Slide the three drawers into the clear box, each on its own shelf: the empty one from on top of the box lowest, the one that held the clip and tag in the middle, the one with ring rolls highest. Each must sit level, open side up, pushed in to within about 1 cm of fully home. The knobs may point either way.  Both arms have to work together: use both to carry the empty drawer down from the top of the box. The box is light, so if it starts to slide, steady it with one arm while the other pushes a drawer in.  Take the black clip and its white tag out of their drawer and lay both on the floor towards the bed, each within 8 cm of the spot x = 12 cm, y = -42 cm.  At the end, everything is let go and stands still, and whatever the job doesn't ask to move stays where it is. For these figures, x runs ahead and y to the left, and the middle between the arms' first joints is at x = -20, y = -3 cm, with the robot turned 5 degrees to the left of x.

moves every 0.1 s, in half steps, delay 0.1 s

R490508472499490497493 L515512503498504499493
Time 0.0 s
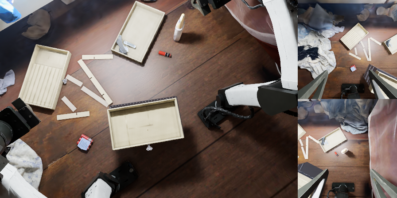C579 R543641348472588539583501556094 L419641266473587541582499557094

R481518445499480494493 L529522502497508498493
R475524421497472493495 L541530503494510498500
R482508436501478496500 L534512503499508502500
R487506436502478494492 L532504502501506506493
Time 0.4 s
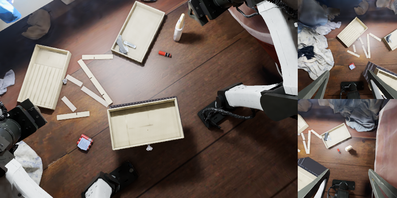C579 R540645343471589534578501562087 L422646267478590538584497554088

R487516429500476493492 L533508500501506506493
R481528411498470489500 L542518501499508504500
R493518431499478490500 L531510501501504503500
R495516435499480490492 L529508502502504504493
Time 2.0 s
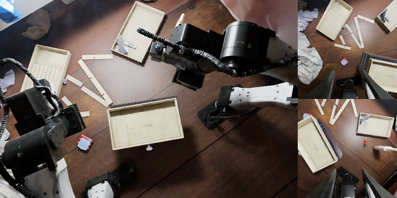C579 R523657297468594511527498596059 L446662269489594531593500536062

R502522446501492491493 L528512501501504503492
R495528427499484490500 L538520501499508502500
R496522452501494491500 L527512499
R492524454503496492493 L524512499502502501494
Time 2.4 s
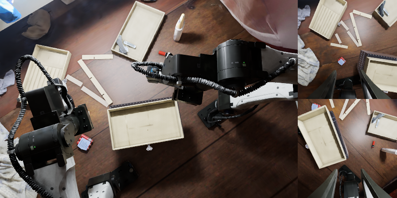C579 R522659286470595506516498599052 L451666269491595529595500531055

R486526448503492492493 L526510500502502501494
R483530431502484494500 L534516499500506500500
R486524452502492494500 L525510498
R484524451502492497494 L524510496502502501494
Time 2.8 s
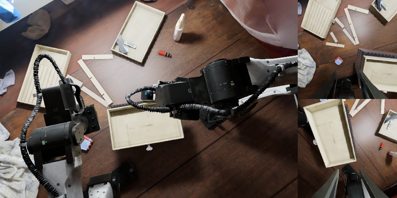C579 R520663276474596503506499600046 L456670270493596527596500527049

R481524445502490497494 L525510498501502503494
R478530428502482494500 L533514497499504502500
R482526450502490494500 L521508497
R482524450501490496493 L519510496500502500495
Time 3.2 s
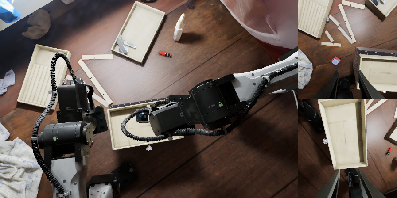C579 R518666267476597500497499600041 L461672270494596526597500524044

R485520450499488497493 L519510496500502500495
R484522444498486496500 L525512495499504502500
R485520450498488496500 L522510495499504502500
R487512461498492496500 L514506497
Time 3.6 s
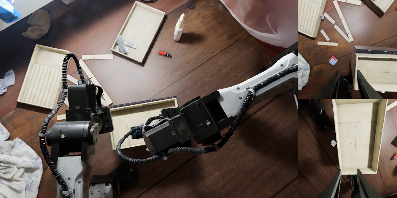C579 R515671258479598499487498599035 L465674269496597524598499520040

R490512467 L512508496500500500495
R490512475 L512508496499500502495
R491512477 L515510495499502502500
R493514481 L514508497
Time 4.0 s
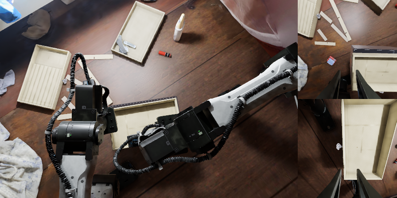C579 R513673255480598498484498599035 L468675269497597524598499519036

R495516482 L511508498499502502500
R498520484 L511508498
R501524484 L511510498497502501500
R503522488 L508510495
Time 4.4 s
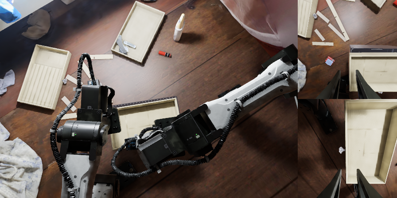C579 R512674252478598497484499599035 L470676269497597524599499517036

R504516491 L504506498
R504512493 L502506497
R506510494 L502504497
R508510495 L502504497
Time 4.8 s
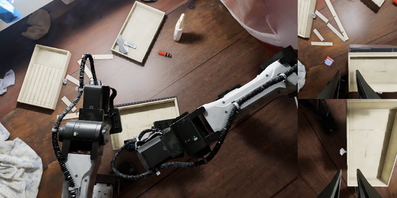C579 R511675252478597497484500599035 L471677269497597523599499516036

R508510495 L502504497
R508510498 L499504497
R507508500 L498504496
R504504501 L497502498
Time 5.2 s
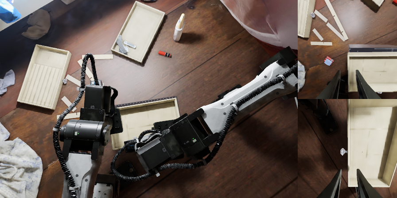C579 R511676251479598497485500599035 L471677269498597523599499516036

hold
hold
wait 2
R503512502 L500514500
R502524504 L502526501
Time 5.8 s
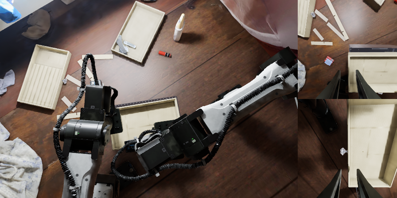C579 R512677251480598497485500599035 L471677269497597522599499517036

R501524503 L501526503
R497518501 L502520508
R492512497496498507500 L501514513506500499500
R492514497496498507500 L502516511
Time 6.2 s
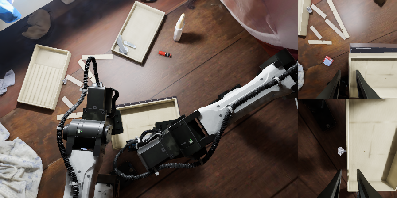C579 R513681252483598499485499599035 L471682268497598520599500517036

R494512498496498507500 L502516511
R491504499497498508500 L502510511
R491502499497498508500 L502510511
R491502499497498508500 L503512509
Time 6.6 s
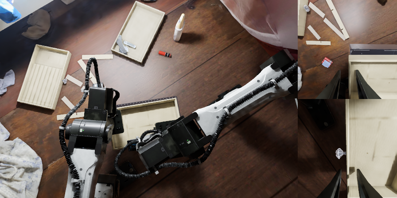C579 R513685252483599499485499599035 L471685269497598521599500517036

R493502500497498508500 L503512507
R493498500497498508500 L503506507
R493494500497498508500 L502500508
R493494500497498508500 L502498508
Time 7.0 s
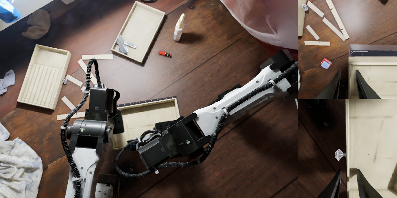C579 R513686252483599498485499599035 L471686269497598521599500517036

R493494500497498508500 L501498506
R493494500497498508465 L502498504503500499465
R493494500497498508465 L502500504503500499465
R493494500497498505487 L501500503502500501487
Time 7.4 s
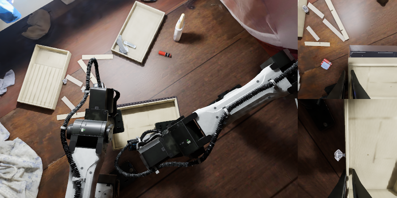C579 R513686252482598498484499599008 L471686269497598522599499517009

R495496504
R495496504
R497496501
R497496501
R496496502
R494496501
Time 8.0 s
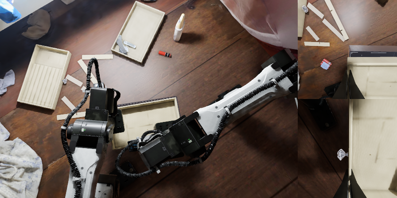C579 R513686251481598497484500599003 L471686270497598522599499517003

R496496499
R496496499
R496496499
R496496499
R496496499
R496496499
R496496499
R496496499
R496496499
R496496499
R497484498 L500488500
R498472496 L502476497
R511468483 L514472485
R522464469501502503498 L527466473
R539466451 L545468453500502500499
R548470438499506504498 L555472438
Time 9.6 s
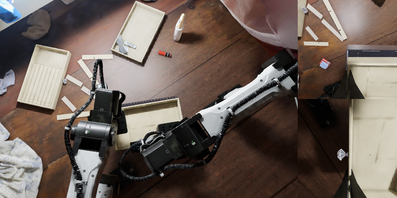C579 R516684250482598498484499599003 L474685268496597523599500516003

R552474431497506505498 L558478433498502499499
R551478429498506503498 L560484430
R550480427496506502498 L556490429
R545484427496504502498 L553494427495500497499
